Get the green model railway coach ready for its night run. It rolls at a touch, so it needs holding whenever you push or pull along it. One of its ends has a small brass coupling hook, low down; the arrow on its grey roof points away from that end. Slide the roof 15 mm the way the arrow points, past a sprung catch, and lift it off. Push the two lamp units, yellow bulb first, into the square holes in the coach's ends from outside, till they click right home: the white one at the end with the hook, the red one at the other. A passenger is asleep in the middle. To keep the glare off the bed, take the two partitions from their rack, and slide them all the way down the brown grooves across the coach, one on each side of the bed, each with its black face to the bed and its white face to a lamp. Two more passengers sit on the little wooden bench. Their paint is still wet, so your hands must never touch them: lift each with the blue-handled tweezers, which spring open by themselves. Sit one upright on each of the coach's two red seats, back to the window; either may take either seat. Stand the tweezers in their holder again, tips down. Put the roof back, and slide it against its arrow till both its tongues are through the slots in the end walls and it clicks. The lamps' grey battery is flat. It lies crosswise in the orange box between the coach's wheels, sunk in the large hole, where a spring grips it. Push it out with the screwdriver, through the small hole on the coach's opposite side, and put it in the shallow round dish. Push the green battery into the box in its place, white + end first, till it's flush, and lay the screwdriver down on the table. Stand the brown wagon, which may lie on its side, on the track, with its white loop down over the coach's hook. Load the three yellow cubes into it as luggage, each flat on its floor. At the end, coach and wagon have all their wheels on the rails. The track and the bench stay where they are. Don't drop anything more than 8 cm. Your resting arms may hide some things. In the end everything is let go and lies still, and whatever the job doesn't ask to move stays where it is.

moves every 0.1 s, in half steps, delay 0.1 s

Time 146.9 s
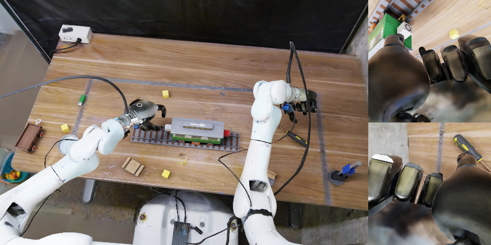C564 R611753373527593474421505438041e550713284 L478749369538592503510492599036e382693268

R499610492
R499584492
R500540498
R500514498
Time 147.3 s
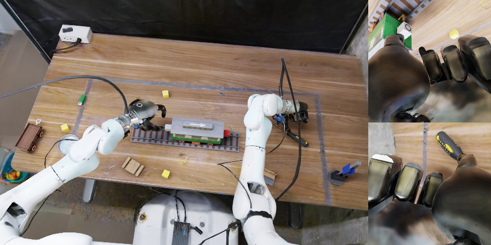C564 R611770372526592472421504438041e550714283 L478749369538592503510492599036e382693268

hold
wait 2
R515514487502502502500
R524524476502504502500
R525530468500506500500
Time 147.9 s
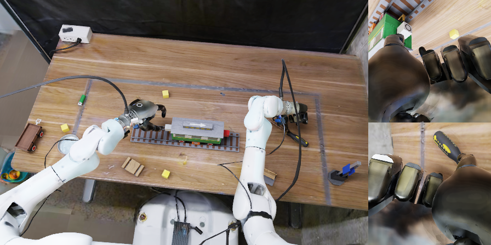C564 R612771371525593473421504439041e550714283 L478749369538592503510492599036e382693268

R522526472498506498493
R518522478498504500493
R516518481500504500500
R515514483
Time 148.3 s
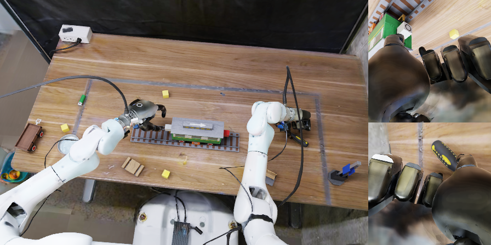C564 R616775366524593472419504442037e551716280 L478749369538592503510492599036e382693268

R513512487e515508493
R511512487498502500500e518506494
R511506489
R505510494
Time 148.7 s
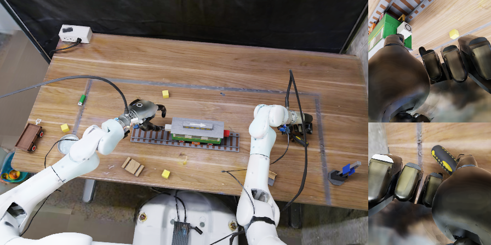C564 R617777365524593472418503443037e553717279 L478749369538592503510492599036e382693268

R502514498
R502512498
R502504498
R504500500
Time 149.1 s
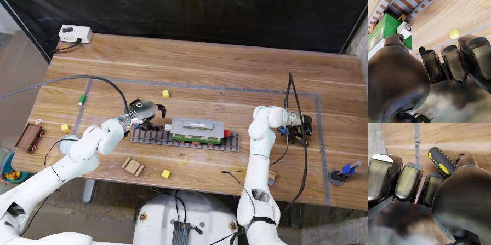C564 R617779364524593471418503443037e553717279 L478749369538592503510492599036e382693268

R504500500502500500476
R504500500502500500476
R504500498500502498491
R502500498500502498491
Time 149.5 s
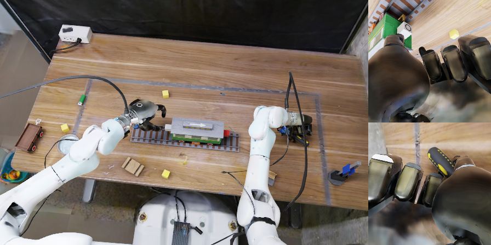C564 R618779364524593471418504443024e553717279 L478749369538592503510492599036e382693268

R500500502500500500491
hold
hold
hold
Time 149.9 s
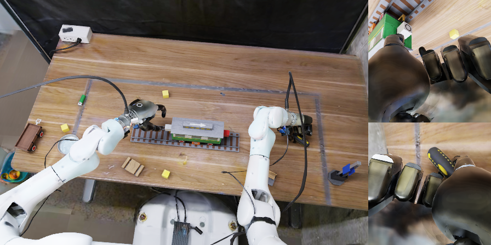C564 R618779364524593471418504443024e553717279 L478749369538592503510492599036e382692268

hold
R498476504500498500490 L500478504
R499452508500496500490 L503456506500502502500
R493454535500482500490 L511446529503508514500
R487470557500470500490 L518448551506514524500
R465486585500452502490 L537450581507522538500
